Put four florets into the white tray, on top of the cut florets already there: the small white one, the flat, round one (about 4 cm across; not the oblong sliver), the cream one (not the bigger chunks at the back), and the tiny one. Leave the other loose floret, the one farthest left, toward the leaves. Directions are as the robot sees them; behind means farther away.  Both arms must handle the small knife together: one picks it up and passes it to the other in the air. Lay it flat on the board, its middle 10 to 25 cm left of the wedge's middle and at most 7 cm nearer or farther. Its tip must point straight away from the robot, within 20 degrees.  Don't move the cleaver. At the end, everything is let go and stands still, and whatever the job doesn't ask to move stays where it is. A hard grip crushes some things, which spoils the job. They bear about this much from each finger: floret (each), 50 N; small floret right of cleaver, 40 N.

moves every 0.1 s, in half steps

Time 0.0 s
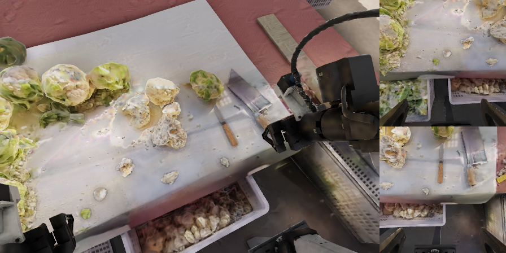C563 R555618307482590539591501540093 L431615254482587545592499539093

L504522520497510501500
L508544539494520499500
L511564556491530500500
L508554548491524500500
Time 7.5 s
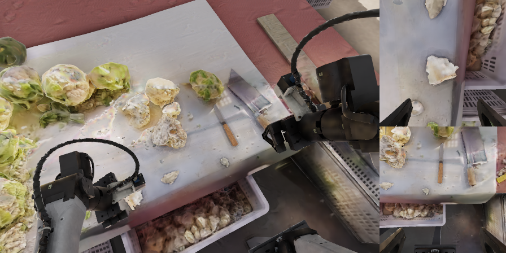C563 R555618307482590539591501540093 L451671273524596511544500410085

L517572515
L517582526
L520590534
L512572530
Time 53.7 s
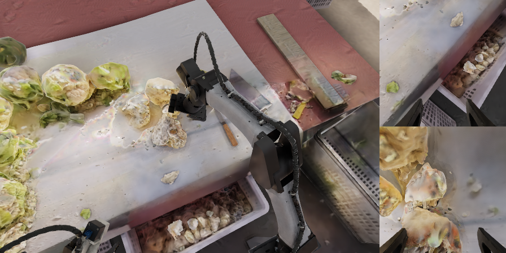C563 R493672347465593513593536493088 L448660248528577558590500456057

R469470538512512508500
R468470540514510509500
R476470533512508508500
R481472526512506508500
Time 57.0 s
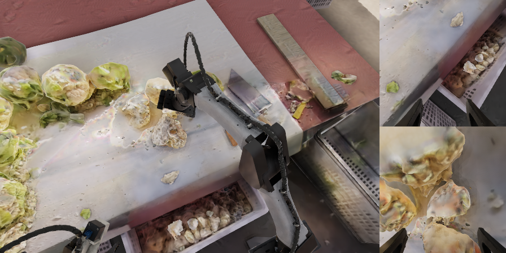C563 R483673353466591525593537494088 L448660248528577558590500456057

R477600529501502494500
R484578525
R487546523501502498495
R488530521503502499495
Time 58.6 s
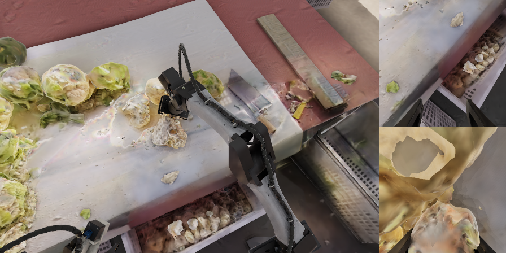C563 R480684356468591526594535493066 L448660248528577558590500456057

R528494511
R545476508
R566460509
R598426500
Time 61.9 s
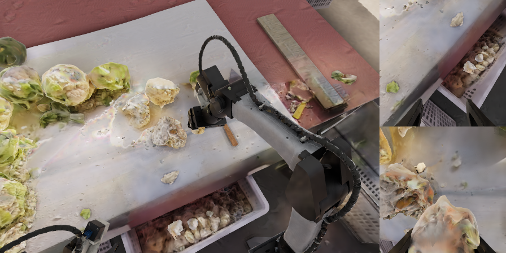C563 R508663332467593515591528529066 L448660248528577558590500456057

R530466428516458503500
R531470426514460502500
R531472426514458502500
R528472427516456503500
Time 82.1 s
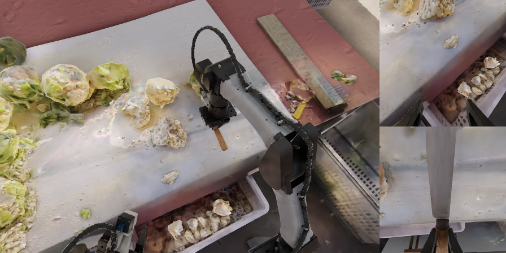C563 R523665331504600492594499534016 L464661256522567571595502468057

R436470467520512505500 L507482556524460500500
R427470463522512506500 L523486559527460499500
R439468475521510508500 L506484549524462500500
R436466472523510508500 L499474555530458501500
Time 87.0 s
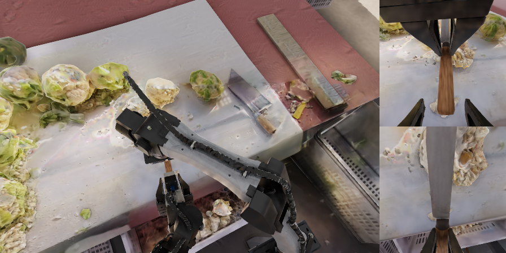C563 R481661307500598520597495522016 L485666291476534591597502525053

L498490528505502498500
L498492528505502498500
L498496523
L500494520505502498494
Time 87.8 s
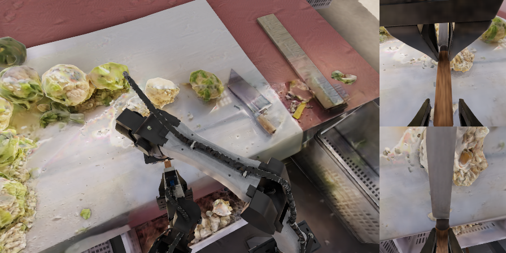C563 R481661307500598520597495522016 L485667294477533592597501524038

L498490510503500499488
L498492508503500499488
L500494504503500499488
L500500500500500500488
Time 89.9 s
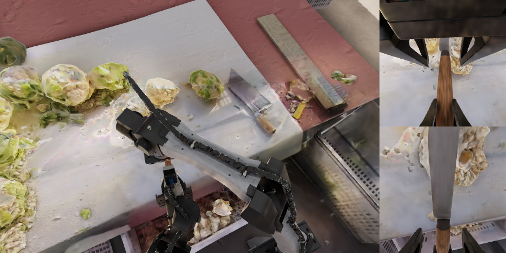C563 R482661307501598519597495522050 L485666295477532592597501524020

R561426525509498504500 L471502500494496499500
R577430534514498509500 L445506500488494497500
R590444538515498509500 L422506501483490494500
R567460536514496509500 L436504499485494495500
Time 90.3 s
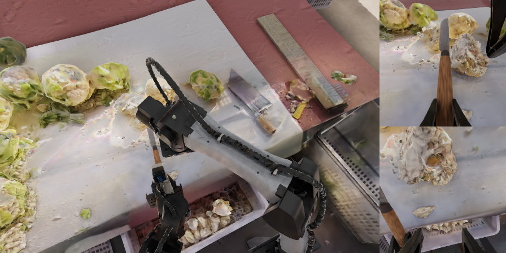C563 R495655310500598521598495521050 L476666295472536589596501529020

R557468543517494510500 L444506498481496493500
R555472543517492510500 L445508500480498491500
R570472544520494509500 L429506504478494490500
R557464543519494511500 L446498506485496491500
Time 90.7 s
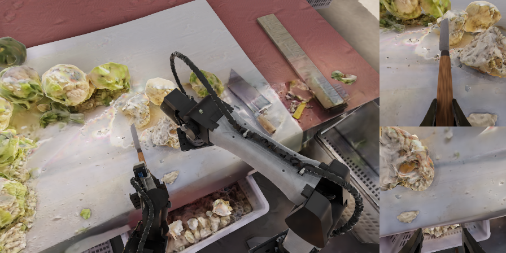C563 R507655315499597524598496521050 L464669295469545583594501535020

R555460543521494512500 L451500506484498492500
R555464543519492511500 L447504504482498491500
R566468547519492511500 L431502505480496491500
R555470539517494510500 L446498507484498492500
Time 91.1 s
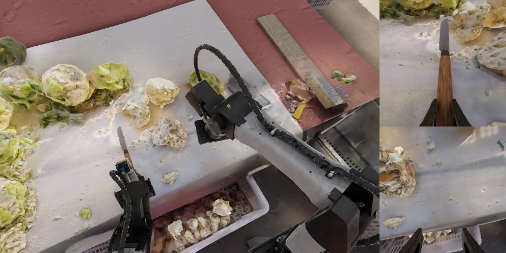C563 R518653321496595530598497521050 L453670295467554578592500539020

R525470527515492509500 L455520505484500492500
R499470515512492508500 L458542505484500492500
R489474508510492507500 L453558502483498494500
R493476506508494506500 L467546504486500496500
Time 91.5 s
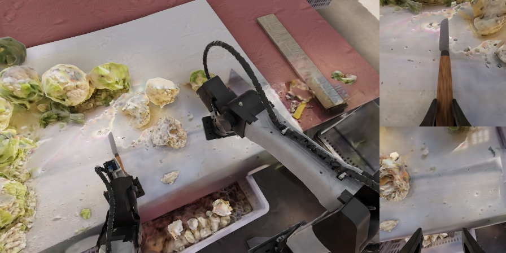C563 R521652323495595532598498522050 L446675294467560572591500542020

R493478506508496506500 L486534511495502497500
R493478506508496506500 L497524516
R494480504506498505500 L497526516
R497484501505498504500 L494526513
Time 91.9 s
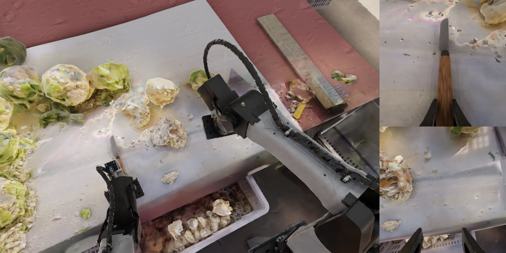C563 R520650324493594534597499523050 L445682295468563570591501541020

R499492502 L493522510
L493522506
L495522502
L495522502
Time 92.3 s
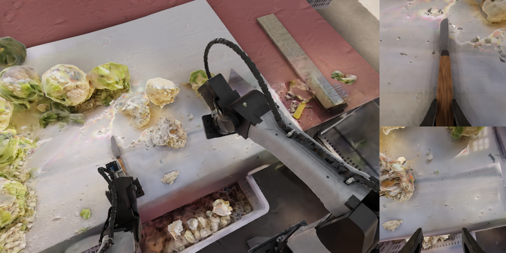C563 R520650324491593535597500524050 L444685295468562571591501541020

L496522500
L496522500
L496516500
L496512500
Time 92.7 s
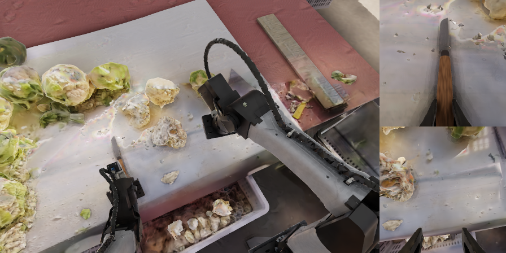C563 R520650324491593535597500524050 L444687296468562571591501541020

L496508500
L496508498
L497510496
L497510496
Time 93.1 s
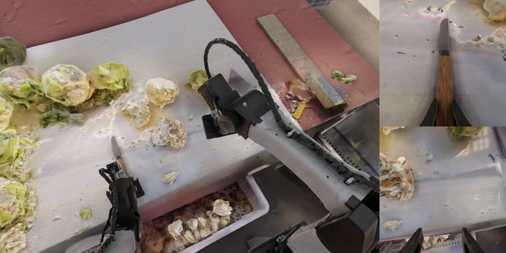C563 R520650324491593535597500524050 L444687296468562572591500541020

L497510496
L499506497
L501504498
L501504498
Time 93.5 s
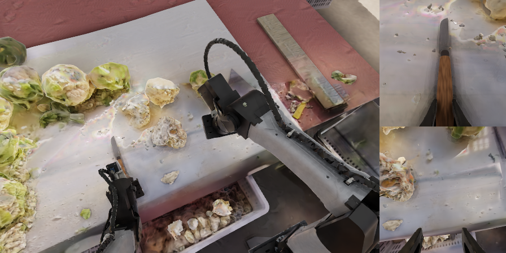C563 R520650324491593535597500524050 L444688296468562572591500541020

L501504498
L501504498
L501504498
L501504498
L499504497
L499504497
L499504497
L499504497
L499504497
L501506498
L499506497498500499523
L502506496498500499523
L500506496498500499515
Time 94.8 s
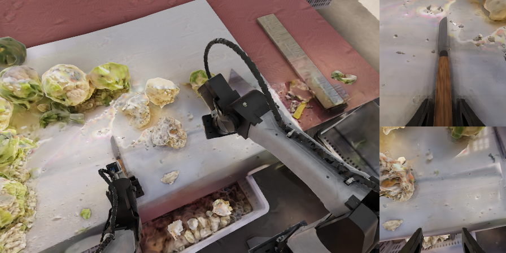C563 R520650324491593535597500524050 L444688296468561572591500541041

L500506496
L500506496
L500506496
L508464479
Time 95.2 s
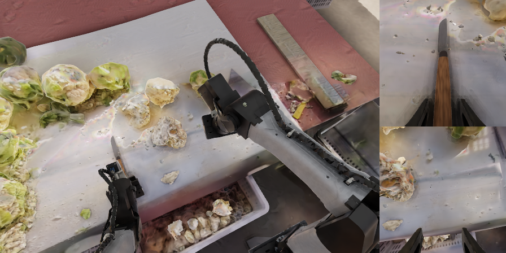C563 R520650324491593535597500524050 L444688296468561572591500541042

L514424465
L522386449
L527354453
L529356447
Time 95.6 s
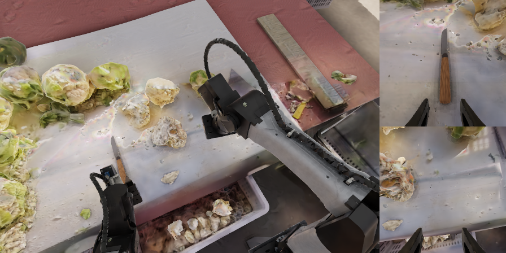C563 R520650324491593535597500524050 L446672288469562572592500540042

L531372439
L520412458
L510444478
L503474493
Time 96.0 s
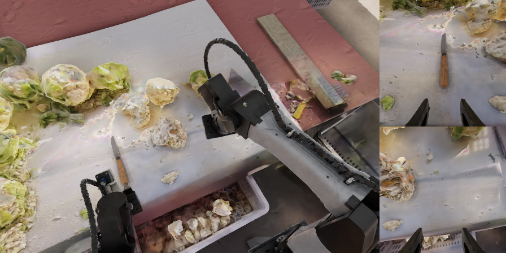C563 R520650324491593535597500524050 L449661282469563571592501540042

L504478502
L504468511508498502500
L502462514513498502500
L501462516513498502500
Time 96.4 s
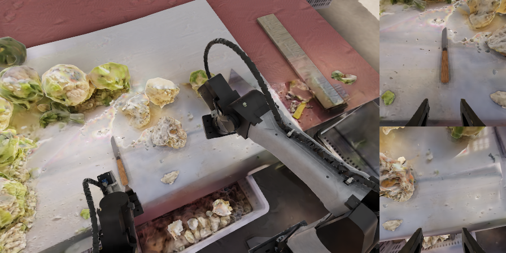C563 R520650324491593535597500524050 L449662280469566569592502540042

L498466514513498502500
L499474511510500502500
L499482506506500501500
L500490504
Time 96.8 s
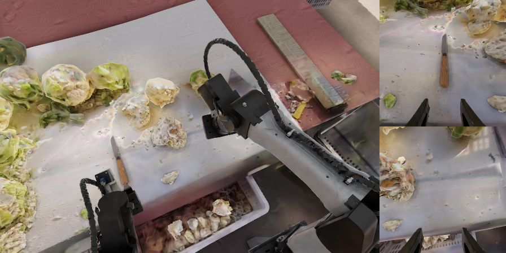C563 R520650324491593535597500524050 L449659281468563571591501541042

L500494504
hold
hold
hold
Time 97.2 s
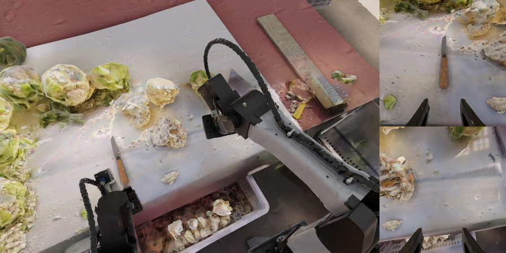C563 R520650324491593535597500524050 L449659282468562571591501541042

hold
hold
hold
hold
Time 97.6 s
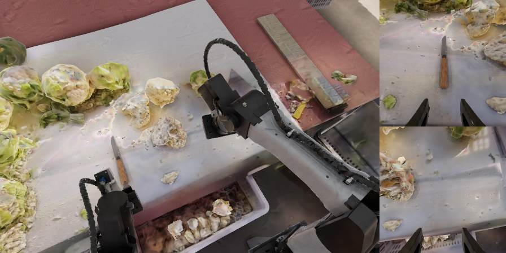C563 R520650324491593535597500524050 L449659282468562571591501541042

hold
hold
hold
hold
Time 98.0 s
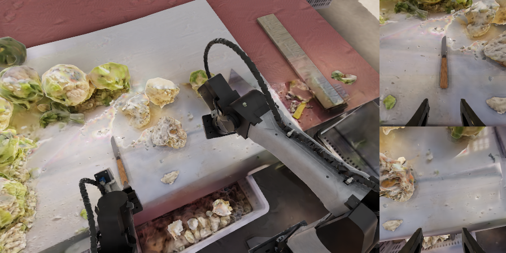C563 R520650324491593535597500524050 L449659282468562571591501541042

hold
hold
hold
hold
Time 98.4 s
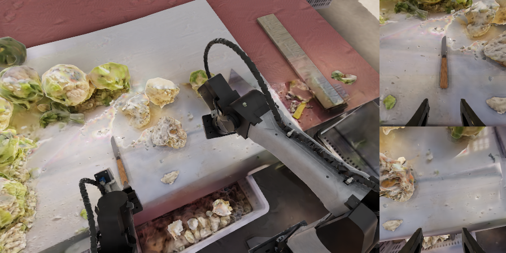C563 R520650324491593535597500524050 L449659282468562571591501541042

done
